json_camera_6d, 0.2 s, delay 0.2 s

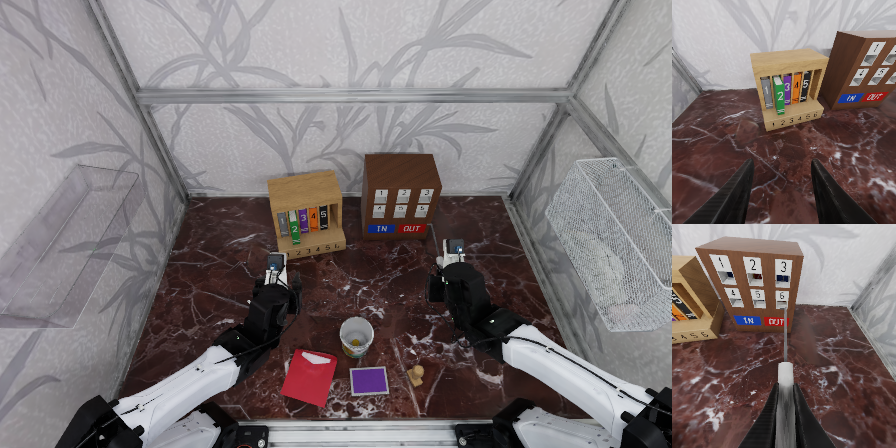R 256 108 838, 2 -39 92, 100 -4 -4, 16. L -122 126 830, 7 -50 87, 100 6 -4, 57. Camera 889, 0 -64 -77
{"right": {"position": [0.256, 0.108, 0.838], "rotation": [-0.054, -0.921, -0.387, 0.998, -0.042, -0.040], "gripper": 0.016}, "left": {"position": [-0.122, 0.126, 0.830], "rotation": [0.030, -0.866, -0.500, 0.997, 0.060, -0.044], "gripper": 0.057}}

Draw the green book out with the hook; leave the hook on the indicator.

{"right": {"position": [0.252, 0.097, 0.837], "rotation": [-0.053, -0.914, -0.402, 0.999, -0.045, -0.029], "gripper": 0.000}, "left": {"position": [-0.123, 0.126, 0.830], "rotation": [0.029, -0.866, -0.500, 0.997, 0.059, -0.045], "gripper": 0.057}}
